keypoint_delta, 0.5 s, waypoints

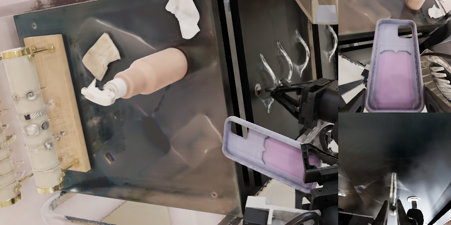R -255 790 -289, -99 15 -1, -15 -99 0, 11. L -142 591 -327, -64 73 24, 9 -24 97, 78. Camera 1543, -49 79 -38, 85 53 0

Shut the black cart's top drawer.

R536498507498491499501512499 L499500500500501490502497510
